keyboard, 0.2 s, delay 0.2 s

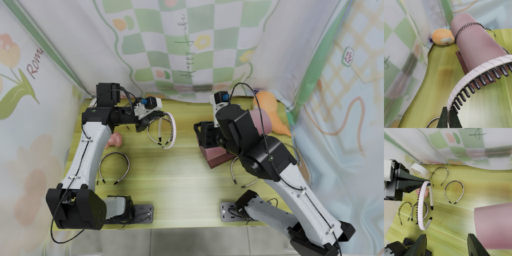R 21 603 313, -51 61 61, 86 41 30, 47. L -120 683 403, 84 45 28, 21 20 -96, 4. Camera 954, -2 89 45, 100 2 0

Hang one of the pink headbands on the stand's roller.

L> d1 r2 x4
